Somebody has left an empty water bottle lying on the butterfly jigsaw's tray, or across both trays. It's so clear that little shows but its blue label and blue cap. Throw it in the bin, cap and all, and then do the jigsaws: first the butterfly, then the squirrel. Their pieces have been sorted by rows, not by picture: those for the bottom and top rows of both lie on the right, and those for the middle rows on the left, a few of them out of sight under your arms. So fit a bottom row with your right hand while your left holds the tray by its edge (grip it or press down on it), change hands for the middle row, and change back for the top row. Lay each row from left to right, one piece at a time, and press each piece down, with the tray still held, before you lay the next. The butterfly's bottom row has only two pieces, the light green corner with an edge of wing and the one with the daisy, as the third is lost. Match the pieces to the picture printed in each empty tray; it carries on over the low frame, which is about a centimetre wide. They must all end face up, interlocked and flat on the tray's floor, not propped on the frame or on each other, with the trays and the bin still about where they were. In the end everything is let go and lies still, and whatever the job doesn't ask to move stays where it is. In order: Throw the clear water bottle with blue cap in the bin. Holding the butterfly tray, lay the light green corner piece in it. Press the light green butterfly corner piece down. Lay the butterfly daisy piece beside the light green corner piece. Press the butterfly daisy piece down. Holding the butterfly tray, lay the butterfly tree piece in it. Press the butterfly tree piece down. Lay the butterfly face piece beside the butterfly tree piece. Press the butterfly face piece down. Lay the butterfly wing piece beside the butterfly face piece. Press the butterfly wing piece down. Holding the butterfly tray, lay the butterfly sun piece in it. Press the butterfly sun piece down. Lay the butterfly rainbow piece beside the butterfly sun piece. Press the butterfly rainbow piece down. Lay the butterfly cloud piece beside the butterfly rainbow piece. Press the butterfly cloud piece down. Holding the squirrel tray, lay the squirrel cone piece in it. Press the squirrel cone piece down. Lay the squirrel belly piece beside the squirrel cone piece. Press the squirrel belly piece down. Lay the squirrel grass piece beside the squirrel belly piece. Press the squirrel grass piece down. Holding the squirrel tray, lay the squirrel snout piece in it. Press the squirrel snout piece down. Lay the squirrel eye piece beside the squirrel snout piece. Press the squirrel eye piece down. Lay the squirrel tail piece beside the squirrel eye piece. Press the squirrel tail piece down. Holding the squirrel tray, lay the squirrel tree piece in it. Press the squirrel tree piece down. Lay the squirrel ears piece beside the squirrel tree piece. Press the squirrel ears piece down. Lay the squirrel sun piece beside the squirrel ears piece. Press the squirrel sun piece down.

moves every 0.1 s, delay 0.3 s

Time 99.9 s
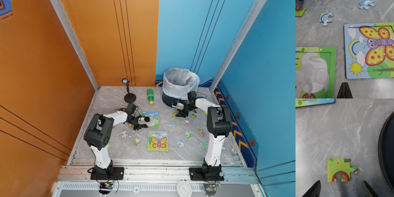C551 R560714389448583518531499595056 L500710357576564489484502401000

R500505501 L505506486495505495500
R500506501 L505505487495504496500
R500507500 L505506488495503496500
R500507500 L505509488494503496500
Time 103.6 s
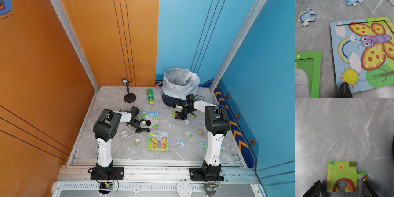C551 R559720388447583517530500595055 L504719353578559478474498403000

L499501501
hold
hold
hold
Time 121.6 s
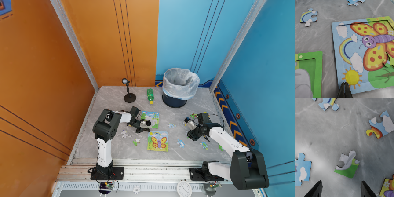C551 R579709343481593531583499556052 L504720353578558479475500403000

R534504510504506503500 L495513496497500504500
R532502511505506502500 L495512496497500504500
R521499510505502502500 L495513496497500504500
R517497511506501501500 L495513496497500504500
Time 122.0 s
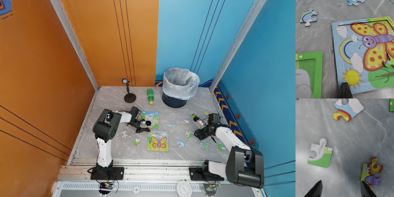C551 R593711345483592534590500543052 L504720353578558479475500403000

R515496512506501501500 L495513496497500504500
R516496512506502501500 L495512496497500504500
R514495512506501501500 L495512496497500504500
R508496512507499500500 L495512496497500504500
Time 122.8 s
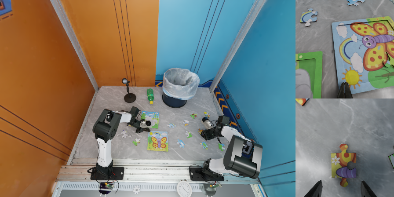C551 R604716346487592537594500533052 L504720353578558479475500403000

R497504503503497501500 L495512496497500504500
R497503503503497501500 L495513496497500504500
R497500504503497501500 L495512496497500504500
R497497504504497501500 L495513495497500504500
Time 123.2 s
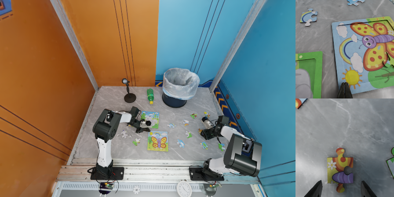C551 R605718347487592538594500533052 L504720353578558479475500403000

R497496503504497501500 L495513496497500504500
R497496502503497501500 L495512496497500504500
R496496502503497501500 L495512496497500504500
R497496502503498501500 L495513495497500504500
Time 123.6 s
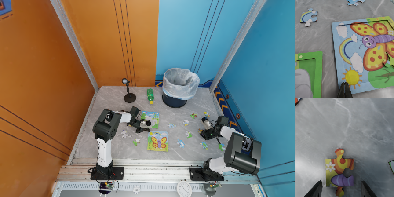C551 R605719348487591538594500533052 L504720353578558479475500403000

R498496502 L495513496497500504500
R499496501 L495512496497500504500
R500496501 L495513496497500504500
R501498501 L495512496497500504500
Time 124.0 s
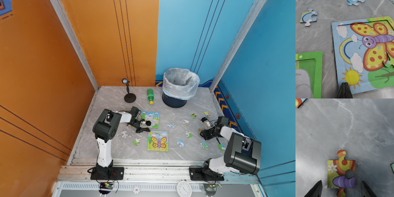C551 R604719348485591539594500535052 L504720353578558479475500403000

L495513496497500504500
L495512496497500504500
L495512496497500504500
L495513496497500504500
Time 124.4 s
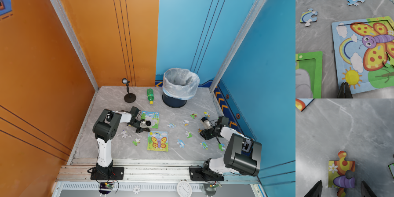C551 R604718348485590541593500536052 L504720353578558479475500403000

R500503499 L495513496497500504500
R500505498 L495512496497500504500
R500507498 L495513496497500504500
R501507499 L495513495497500504500
R501506500 L495512496497500504500
R501507500 L495513496497500504500
R500507500 L495513496497500504500
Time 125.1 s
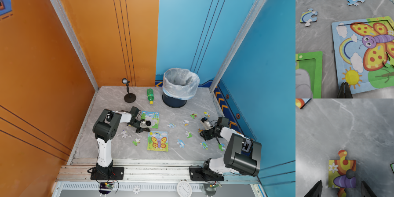C551 R604719348485590541593499536052 L504720353578558479475500403000

R500506500 L495513496497500504500
R500505499 L495513496497500504500
R500504499 L495512496497500504500
R499504499 L495512496497500504500
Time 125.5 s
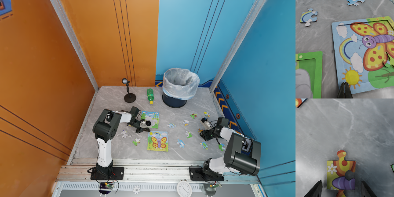C551 R604720348485590542594499535052 L504720353578558479475500403000

R499503499 L495513496497500504500
R500502499 L495513495497500504500
L495512496497500504500
L495512496497500504500
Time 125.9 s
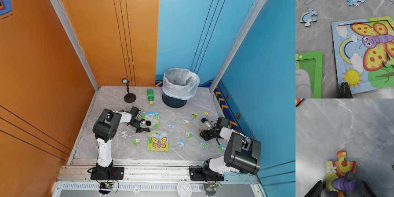C551 R604721348485590541593499535052 L504720353578558479475500403000

L495513496497500504500
L495513496497500504500
L495512496497500504500
L495512495497500504500
L495513496497500504500
L495513496497500504500
R500501499499500500495 L495512496497500504500
R500501499499500500495 L495513496497500504500
R500501499499500499494 L495512496497500504500
R501501499499500499494 L495513496497500504500
R501501499498500499494 L495513496497500504500
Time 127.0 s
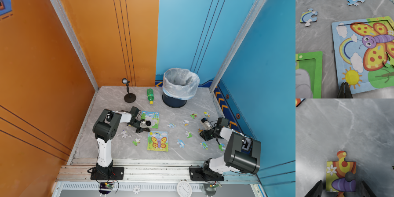C551 R604721348484590542593500536049 L504720353578558479475500403000

R501501499498500499494 L495512496497500504500
R501501498498500499494 L495513496497500504500
R501501498499501499494 L495512496497500504500
R501501498 L495513496497500504500
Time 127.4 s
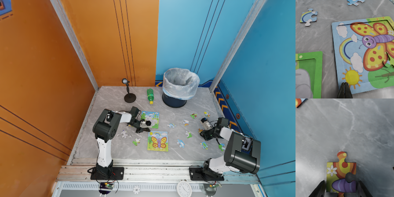C551 R604721348484590542593500536042 L504720353578558479475500403000

R501501498 L495513496497500504500
R501501498 L495512496497500504500
R501501498 L495513496497500504500
R500492498503500498495 L495513496497500504500
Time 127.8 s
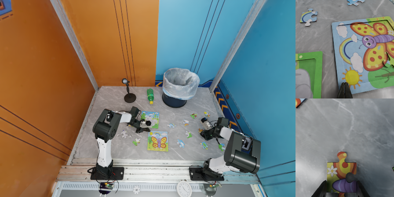C551 R604721348484590542593500536039 L504720353578558479475500403000

R500483498506500496507 L495512496497500504500
R500474498506500497500 L495513496497500504500
R499467502506500499500 L495513496497500504500
R489470503505496500500 L495512496497500504500
R480473503504492501500 L495512496497500504500
R467477500504487502500 L495512496497500504500
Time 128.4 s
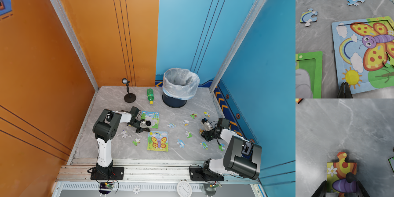C551 R604717346488590542594496535039 L504720353578558479475500403000

R459479498504484502500 L495513496497500504500
R462480499505485502500 L495512496497500504500
R460483497504485503500 L495513495497500504500
R459486494503485503500 L495513496497500504500
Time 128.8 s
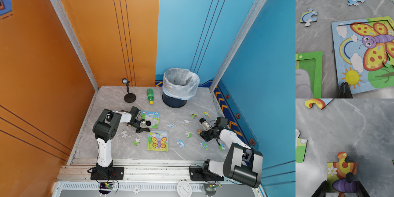C551 R597713344484590540590496544039 L504720353578558479475500403000

R454488492502484503500 L495513496497500504500
R453489490502484503500 L495513495497500504500
R454490490501485504500 L495513496497500504500
R455491490501486504500 L495512496497500504500
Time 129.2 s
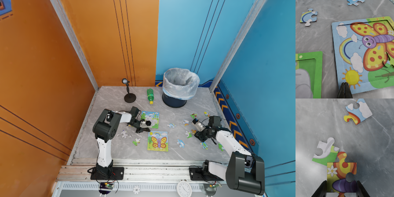C551 R584710342477590537579495561039 L504720353578558479475500403000

R455491491501486504500 L495513496497500504500
R454491492502486504500 L495513496497500504500
R454490493502487505500 L495512496497500504500
R454490495502487505500 L495512496497500504500
